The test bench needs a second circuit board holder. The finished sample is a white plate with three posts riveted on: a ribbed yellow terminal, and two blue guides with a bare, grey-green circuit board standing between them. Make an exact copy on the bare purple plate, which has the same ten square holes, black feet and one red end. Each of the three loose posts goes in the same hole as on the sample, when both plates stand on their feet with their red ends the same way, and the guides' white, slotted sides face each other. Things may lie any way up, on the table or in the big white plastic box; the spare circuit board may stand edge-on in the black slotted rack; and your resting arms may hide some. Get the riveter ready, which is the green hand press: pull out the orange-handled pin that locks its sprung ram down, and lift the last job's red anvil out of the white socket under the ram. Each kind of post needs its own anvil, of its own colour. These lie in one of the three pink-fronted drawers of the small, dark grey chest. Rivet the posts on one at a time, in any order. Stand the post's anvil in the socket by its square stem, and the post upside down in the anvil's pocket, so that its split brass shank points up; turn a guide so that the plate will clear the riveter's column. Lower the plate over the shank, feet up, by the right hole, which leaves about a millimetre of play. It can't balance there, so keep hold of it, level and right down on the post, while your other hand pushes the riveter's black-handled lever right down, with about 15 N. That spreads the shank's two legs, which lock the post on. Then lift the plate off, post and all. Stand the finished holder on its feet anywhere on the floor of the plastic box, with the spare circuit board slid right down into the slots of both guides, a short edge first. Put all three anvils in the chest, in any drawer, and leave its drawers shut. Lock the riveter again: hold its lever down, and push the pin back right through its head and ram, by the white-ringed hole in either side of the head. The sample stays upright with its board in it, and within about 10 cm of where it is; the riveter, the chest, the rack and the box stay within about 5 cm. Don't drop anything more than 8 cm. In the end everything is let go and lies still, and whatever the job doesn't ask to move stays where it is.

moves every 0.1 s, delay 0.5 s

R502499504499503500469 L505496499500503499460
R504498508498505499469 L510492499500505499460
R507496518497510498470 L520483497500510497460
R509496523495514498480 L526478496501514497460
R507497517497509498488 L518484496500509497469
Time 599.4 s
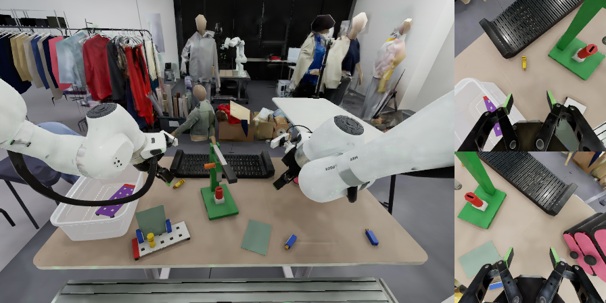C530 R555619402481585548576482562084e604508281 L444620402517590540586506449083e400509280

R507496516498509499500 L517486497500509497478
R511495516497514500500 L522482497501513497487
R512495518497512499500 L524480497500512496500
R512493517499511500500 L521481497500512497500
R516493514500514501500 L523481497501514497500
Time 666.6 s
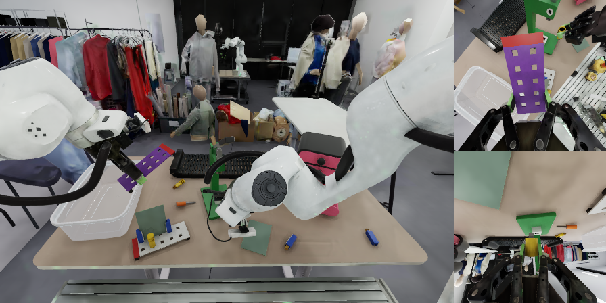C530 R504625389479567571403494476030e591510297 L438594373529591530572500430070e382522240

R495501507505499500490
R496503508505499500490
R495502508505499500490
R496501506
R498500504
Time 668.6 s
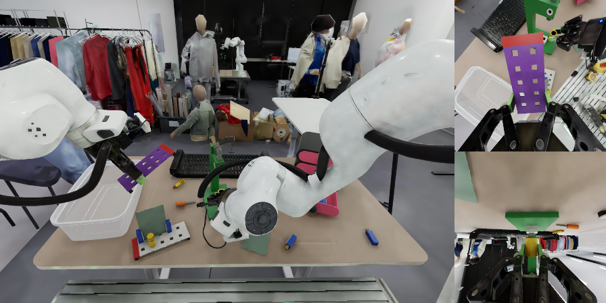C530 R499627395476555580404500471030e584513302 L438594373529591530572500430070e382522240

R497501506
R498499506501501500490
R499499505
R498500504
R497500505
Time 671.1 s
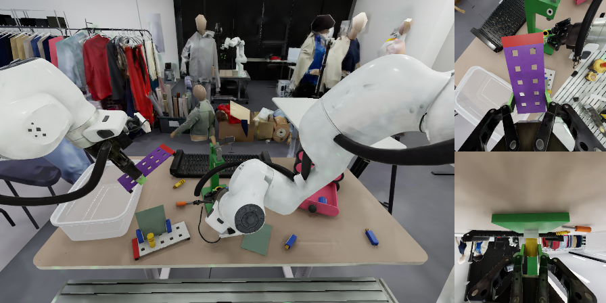C530 R496632403478551583403500474030e578517308 L438594373529591530572500430070e382522240

R499499500500500500538
R500499499500500500530
R500500499500500500522
R500500499500500500514
R501500500500500500506
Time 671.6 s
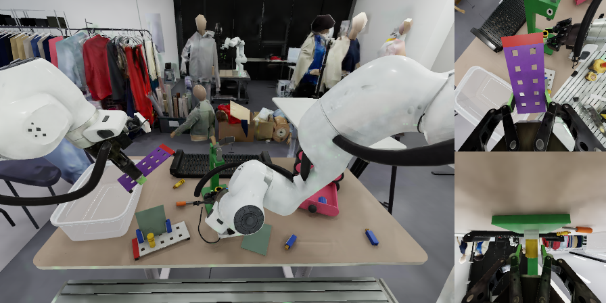C530 R496632403478551583403500475054e577517308 L438594373529591530572500430070e382522240

hold
hold
hold
hold
hold
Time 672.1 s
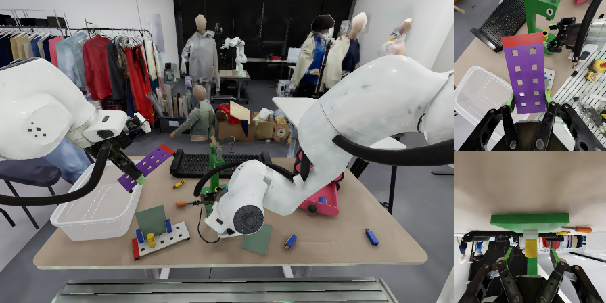C530 R496632403478551583403500475084e578517308 L438594373529591530572500430070e381521241

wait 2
R501497496 L502500499498502499490
R502495492 L503500498497504497490
R504489482 L506500496493508495490
R506486475 L507499494490511493490
R507482471498500500500 L509498493488513492490
R506482470496499500500 L509497493489513491490
R502482471492497502500 L510497491489513490490
R500483470489496503500 L511497491489513490490
R500482470486495503500 L511496491489514490490
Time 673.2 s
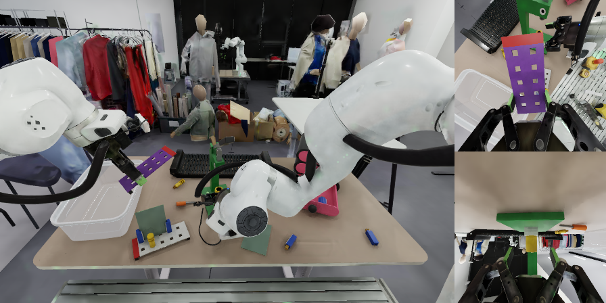C530 R498628397478551583403500474084e582514303 L440594371537591519564490424070e379520245

R500482471486495502500 L512496492490514490490
R499481471486494503500 L511495491490513490490
R498482471486494504500 L510496491490513491490
R500488483491496502500 L506497495493508494490
R500486485493497503500 L505497497494507495490
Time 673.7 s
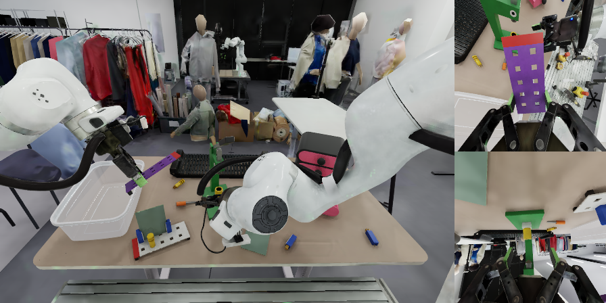C530 R498619381471562572405491470084e594509292 L445594366553584490540465415070e376516259

R496481479491495506500 L507495492493509493490
R497477479492494506500 L507496493493508493490
R501478480493495506500 L507498497494507493490
R497477479492495507500 L507496493493508492490
R496473480492494508500 L507496493493509493490
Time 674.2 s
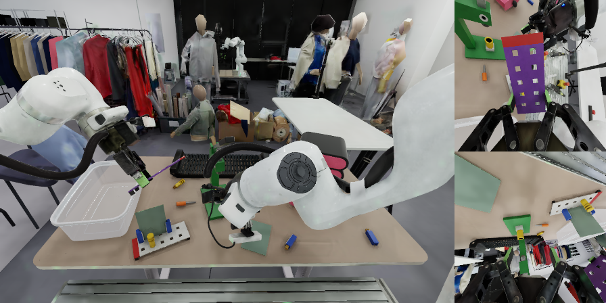C530 R498611369461573556409478465084e606508285 L450593362560574468518449416070e379513273

R499471482493494509500 L508496494493509493490
R497471483493494510500 L509495493493508492490
R497471486494494509500 L506496494493508492490
R496470489495494510500 L508496494493508492490
R496467493496495511500 L509495493493509492490
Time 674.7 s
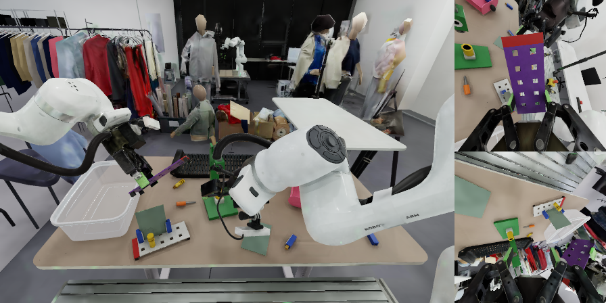C530 R496597358445573541417460460084e621510284 L453591358562561450498437422070e384511283

R497470496496495511500 L507497494493508492490
R497474500497495510500 L506496495493507493490
R497478505498496509500 L506495496494506493490
R497482507499497507500 L505495496495506494490
R497485505499498505500 L504496496496505496490
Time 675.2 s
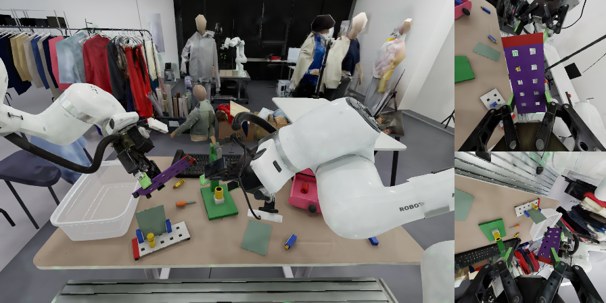C530 R494580351428564528431441457084e639516290 L458590354561545434477430432070e395511294

R498488503499498504500 L502497497497503497490
R499490504500499503500 L503496497497503496490
R499492503500499503500 L504496496496504495490
R498493504500499503500 L504497497495505495490
R498494503499499503500 L504497497496505496490
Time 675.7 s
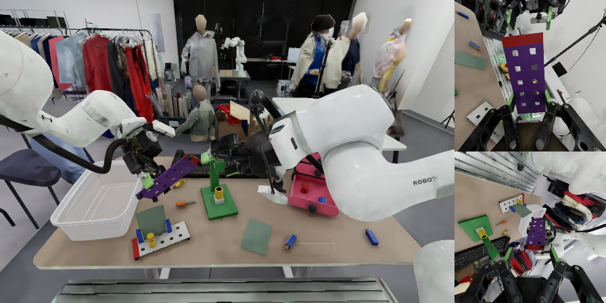C530 R493569353418553521443430456084e647521298 L461589352556531424463427443070e405513303

R499494504 L503496498497503497490
R499496502 L503496498497503497490
Re501503505 L503496497496503496490
Re501502505 L502498498497503497490
hold
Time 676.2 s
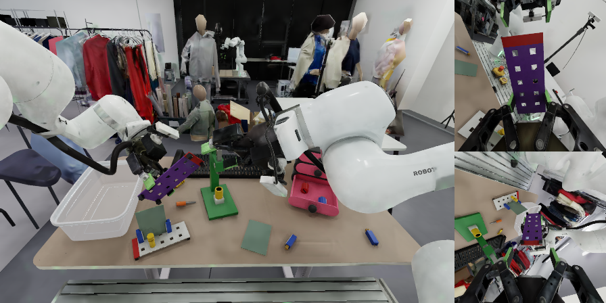C530 R492565354415549520448427456084e649523301 L463588350553522418454426451070e411515307

L498497501
L498497500
L499498499
hold
hold
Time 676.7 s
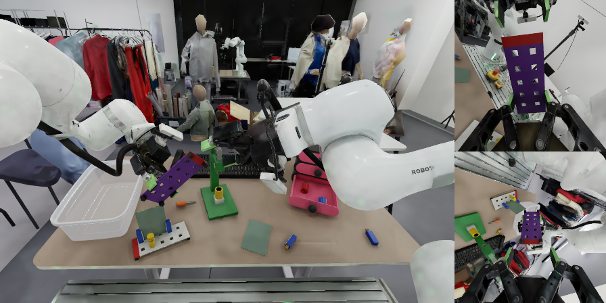C530 R492564355415548520449426456084e650524303 L465587349550517415449427456070e415517311

hold
R495502501
R491504502
R483508504501500501500
R481509505
R484508505
R488505504500501501500
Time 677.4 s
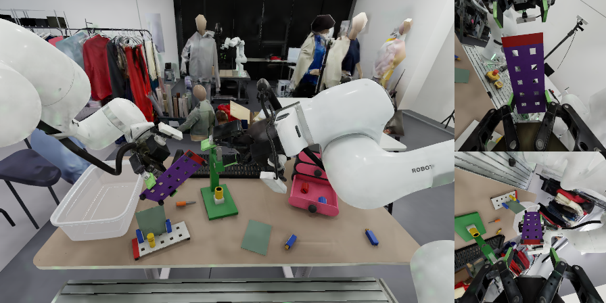C530 R492564355415548519448427456084e648523303 L464587349550516415448427456070e415517311

R491504504
R492505502
R492503502
R494502503
R496503502
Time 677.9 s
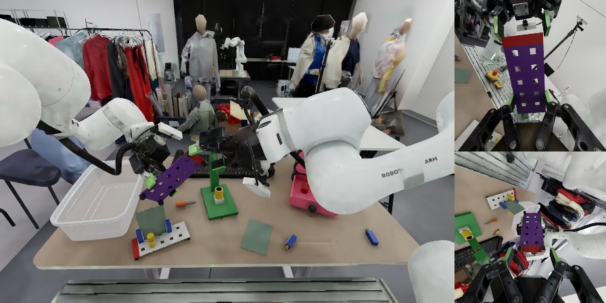C530 R484567357414548520449427455084e639519306 L464587349550516415448427456070e415517311

R495503502
R495503502
R495502502
R497501501
hold
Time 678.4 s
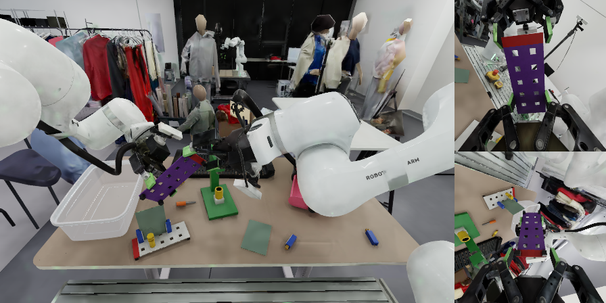C530 R481569357414547520449427455084e635517307 L464587349550516415448427456070e415517311

hold
hold
R500500500501500500460
R500500500501500500460
R500501500500500500460
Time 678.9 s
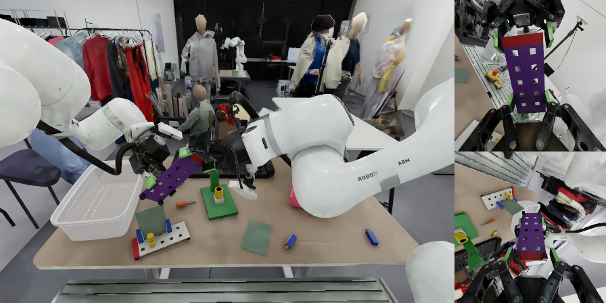C530 R479570358414547521449427456084e632517308 L464587349550516415448427456070e415517311

R501500500500500500460
R501500500500500500460
R501500500500500500460
R501500500500500500460
hold
hold
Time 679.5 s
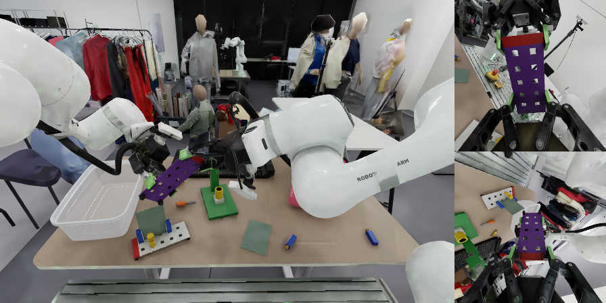C530 R479570358414547521449427455071e632516308 L464587349550516415448427456070e415517311

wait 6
L500500500500500500514
L500500500500500500513
L500500500500500500513
L500500500500500500508
hold
hold
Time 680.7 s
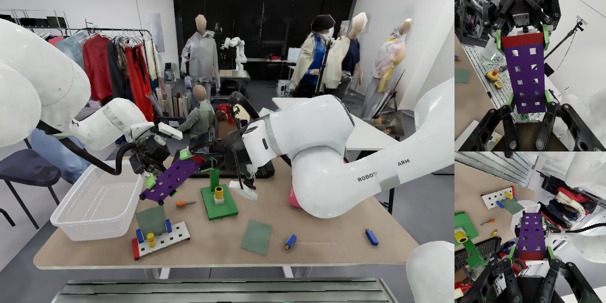C530 R479570358414547521449427455071e632517308 L464587349550516415448427456070e415517311

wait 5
L498499504
L495499508
L489497518
L485496524
R500501500499501500490 L484498529501498501500
R501501500 L486501528502497502500
R506505500495502499490 L491508526505493505500
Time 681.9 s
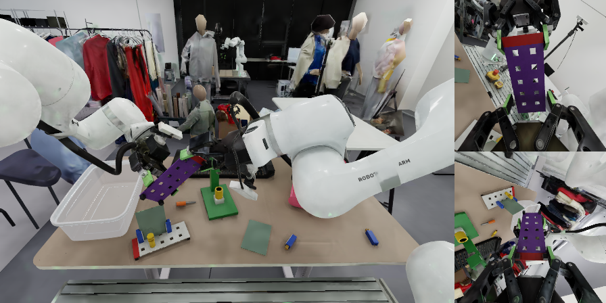C530 R479570358414547521449427455071e632517307 L464586350550517415449427455083e415517312

R512509500491503498490 L495514525507490507500
R519513497486504496490 L498519523508487509500
R523515497483505496490 L498520521508486509500
R524516497483505495490 L499521521509486510500
R523516497483506496490 L499521521509486510500
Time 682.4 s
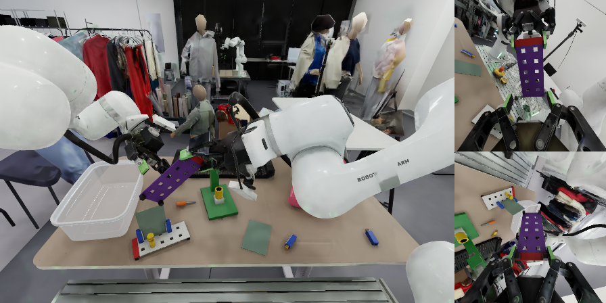C530 R480571358415548521448426458071e634517308 L456587364554522419454427450083e417520317

R522516499482507496490 L498521521509487511500
R522515500483507497490 L496522521508487511500
R521514501483507497490 L497521522508487511500
R521514501483508498490 L497521522508486511500
R520514501483508498490 L497520521508486511500
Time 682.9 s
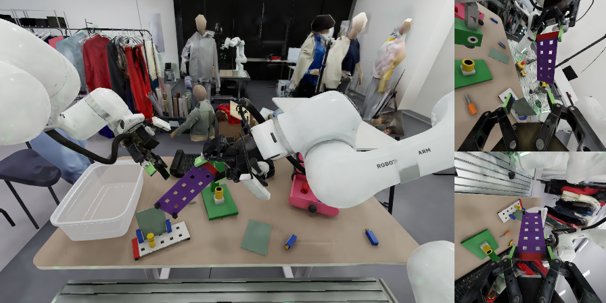C530 R490579358421559513439422486071e643522308 L455598377566544439482431430083e412517312

R520514501484508498490 L497520521508486511500
R519513502483508498490 L497520521508487511500
R519513503483509499490 L497520521508487511500
R518512504483509500490 L497519521508486511500
R518512505484509500490 L496519520509486511500
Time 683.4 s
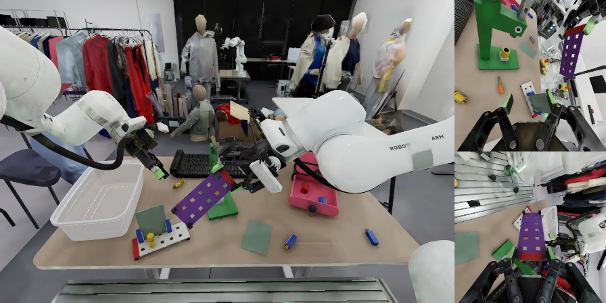C530 R501587359425566505436426521071e651526307 L453609389567565465515442420083e407514305

R517512505484508500490 L497518519509487511500
R517511505484508500490 L497518520509486510500
R516510505483508501490 L497518521509486510500
R515509505483508501490 L497518520509486511500
R513509505483507502490 L497518521508487511500
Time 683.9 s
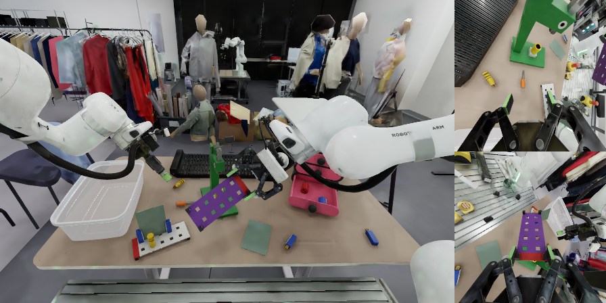C530 R510594362427568497441439553071e656530306 L451619401558581493545460420083e403512300

R512508506482506503490 L496517522509487510500
R511507506482506504490 L495516522509487509500
R510506506484505504490 L497514519508489508500
R505503503490503502490 L498509512505493505500
R505503503490503502490 L498505508503496503500
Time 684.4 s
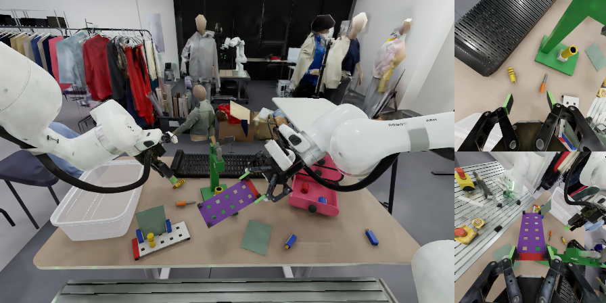C530 R518600365425565488452459577071e660534306 L450627412540590519570484430083e406512300

R506503503487504502490 L498502506502497502500
R507505504489503503490 L498503505502497503500
R505502503491502503490 L500503503
R503502501492502502490
R504502502492502502490
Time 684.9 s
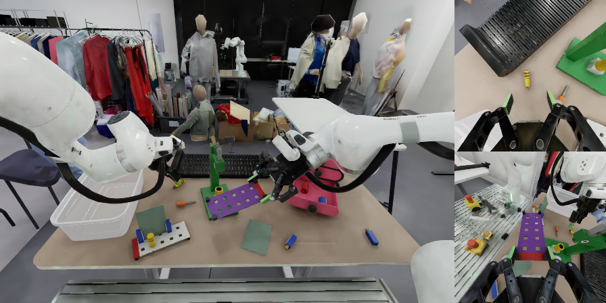C530 R523603368420557480462478590071e663538308 L448633420525590535581500442083e414514303

R504502502492503502490
R504502501493502502490
R503502501494502502490
R501500500496501501490
hold
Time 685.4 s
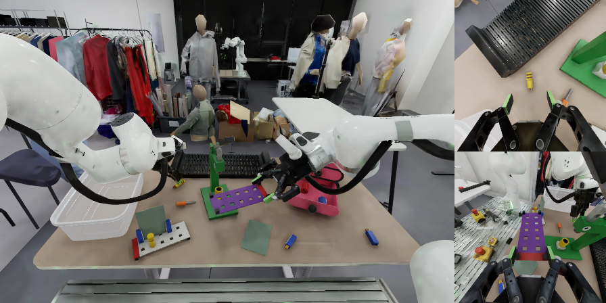C530 R526605371417550476468493594071e665541310 L448634422522590538583503444083e416514304

R499498498
hold
hold
hold
hold
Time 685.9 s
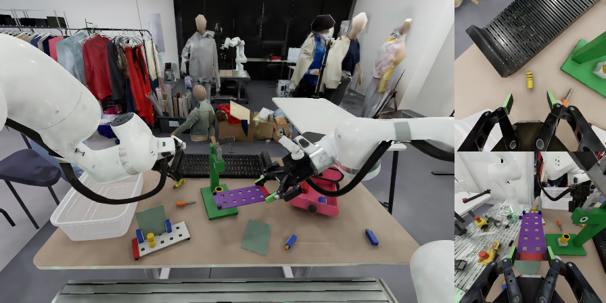C530 R528607372415547475471500596071e666543310 L448634422522590538583503444083e416514304

hold
L501506503500500499460
L503512506500500499460
L505517508501501499460
L506514508501501499460
L504510506501500499469
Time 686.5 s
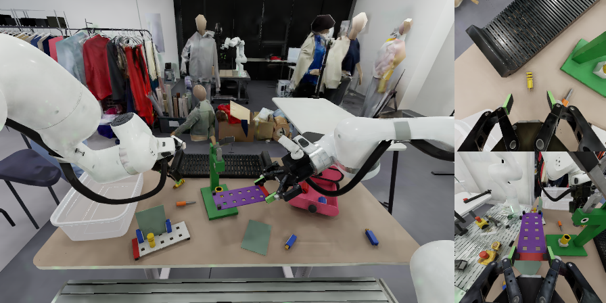C530 R528606371415547474471500596071e666543311 L448634422522590538583503444083e417515305

L502508506501500499479
L502506504501500500487
L501505503
L502505503
L502507504
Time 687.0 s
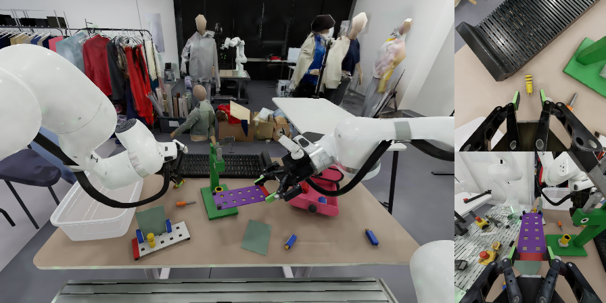C530 R528606371415547474471500596071e666543310 L449640424524590538582502443044e421517308

L502508505501500499500
L502506504
L501503502
hold
hold
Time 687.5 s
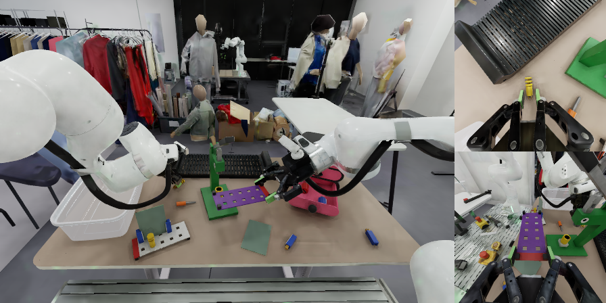C530 R528606371415547474471500596071e666543310 L450643426524589538582502443031e423519311

hold
L500500501500500500468
L500500501500500500468
L500500501500500500471
L500501500500500500480
L500501500500500500485
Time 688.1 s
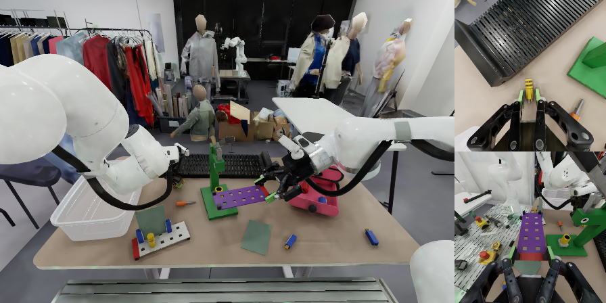C530 R528606371415547474471500596071e666543310 L451644426525589538582502443031e425520312

L500501500500500500485
L500501499500500500485
hold
hold
hold
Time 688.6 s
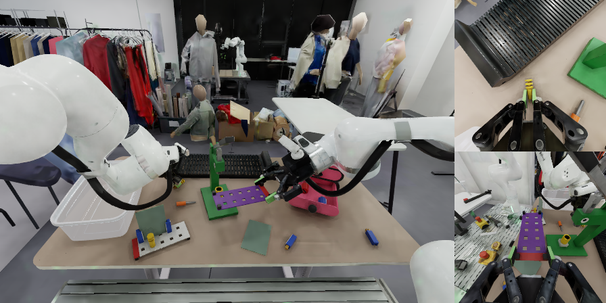C530 R528606371415547474471500596071e666543310 L451644427525589539582502443015e424520312

hold
L500495499
L500489499
L500476499
L500467498498499499490
L501470496495495497490
L502478494492493495490
L504487494490491494490
L506490494489488492490
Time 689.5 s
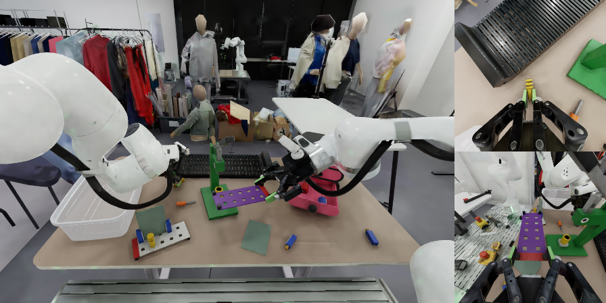C530 R528606371415547474471500596071e666543310 L451640427524589539582502443015e423519311

L506491494489488492490
L506492493489488492490
L506491493488488491490
L506491494488488491490
L506491494488488491490
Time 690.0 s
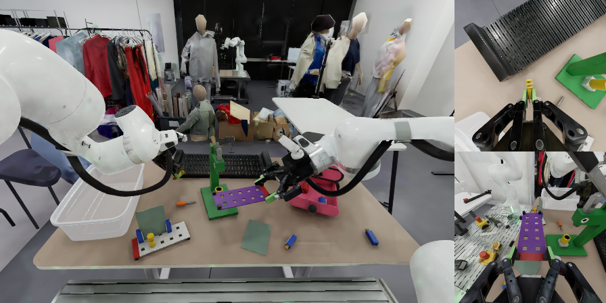C530 R528606371415547474471500596071e666543310 L453630424529591530589486457015e417515306

L505491494488488492490
L506491493488488491490
L506491494489488491490
L506491494489488491490
L506491494488488492490
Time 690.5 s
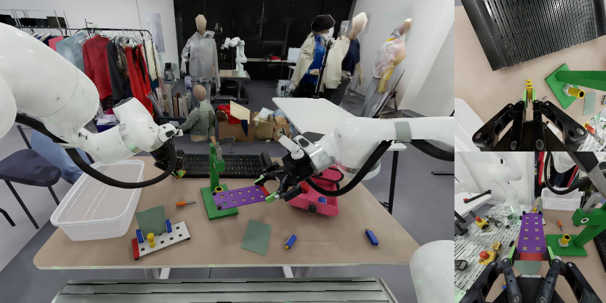C530 R528606371415547474471500596071e666543310 L456627421537591518592465484015e415515306

L506490494488488492490
L506491494489488492490
L507492493489487492490
L508492492489487492490
L508492491489487493490
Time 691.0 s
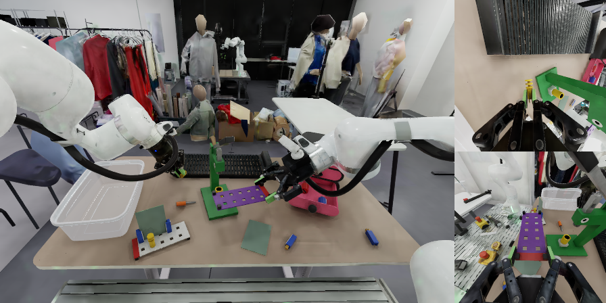C530 R528606371415547474471500596071e666543310 L460624417549587508586451515015e414515306

L508492491488487493490
L509492491488487493490
L509492492489487493490
L508493492489487494490
L509492491489487493490
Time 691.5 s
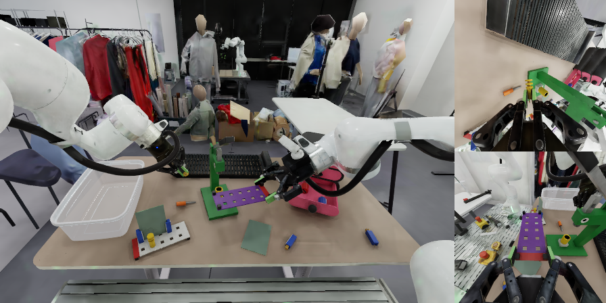C530 R528606371415547474471500596071e666543310 L464620414559581503571446545015e413514306

L509492492489486493490
L510493491489486493490
L510495491489487493490
L512496491489487492490
L512497492490486492490
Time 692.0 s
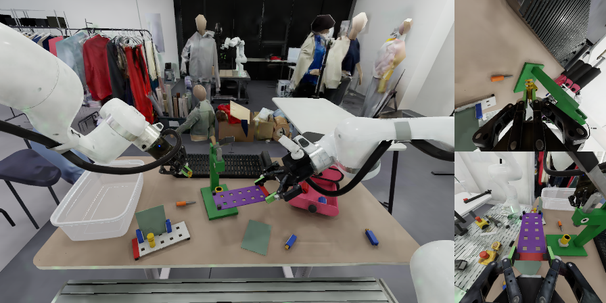C530 R528606371415547474471500596071e666543310 L469617410568574502550452572015e410513304

L513497491490486492490
L513497491490486492490
L512497492490487492490
L513498492490487491490
L514500491490487491490
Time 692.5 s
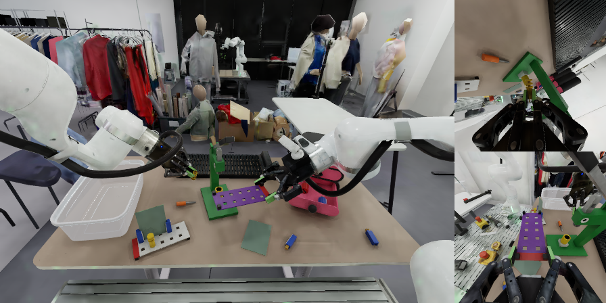C530 R528606371415547474471500596071e666543310 L474615406576565506523464590015e408512301

L513503492491487491490
L512503494493489492490
L509502496495492493490
L507501497496494495490
L507501497496495495490
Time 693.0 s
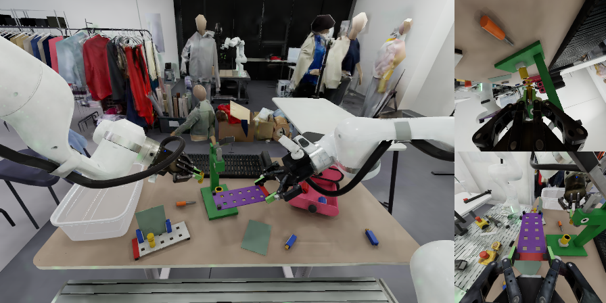C530 R528606371415547474471500596071e666543310 L481615402583554514495481598015e406512299

L507501497496495496490
L506502497496495496490
L504500498498497497490
L503500498499497497490
L504499498498496497490
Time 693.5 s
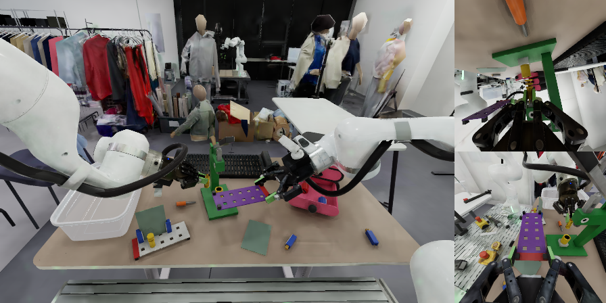C530 R528606371415547474471500596071e666543310 L486617400586546522479493597015e407512299

L504500497498498498490
L502499499
L499498501
hold
hold
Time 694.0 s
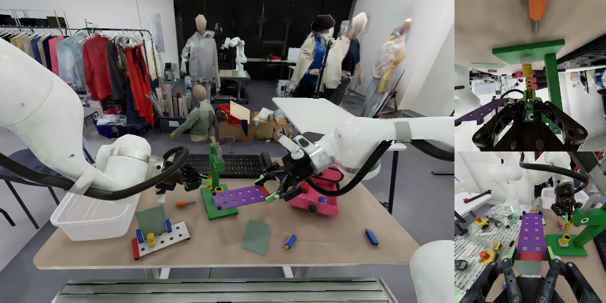C530 R528606371415547474471500596071e666543310 L488618399587543526471500596015e408512299

hold
hold
hold
hold
hold
hold
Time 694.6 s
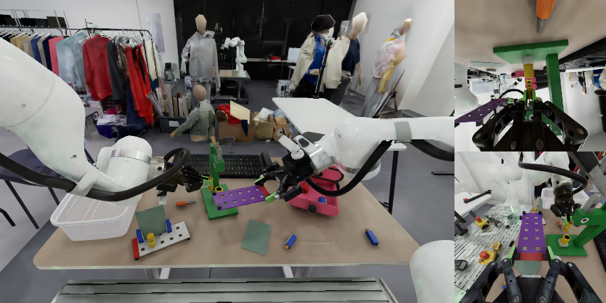C530 R528606371415547474471500596071e666543310 L489618399587543526471500596015e408512299

L503500501
L506500502
L506501502
L506502503501499501490
L507501503
L508501504
L508502504
L507502504
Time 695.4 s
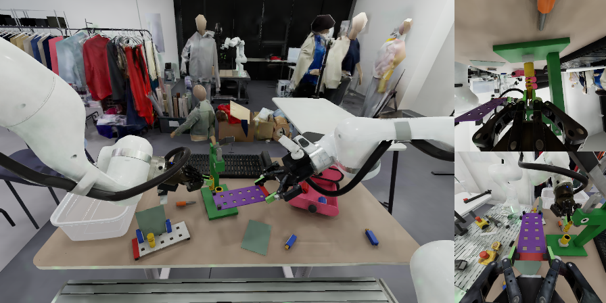C530 R528606371415547474471500596071e666543310 L490618399587542525472501596015e409512299

L505500503
L505501503501499501490
L506502503
L509502503
L505502503
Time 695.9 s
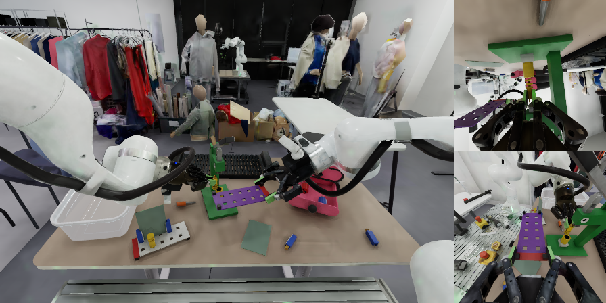C530 R528606371415547474471500596071e666543310 L494618400587543526471500596015e411512300

L501503503
L500503501
L500506501
L501508501
L501507501
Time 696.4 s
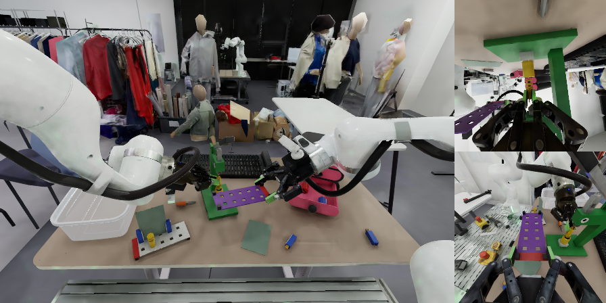C530 R528606371415547474471500596071e666543310 L496618401586543527471499596015e413513301

L500506501
L500506502
L500507501
L501508501
L501507501
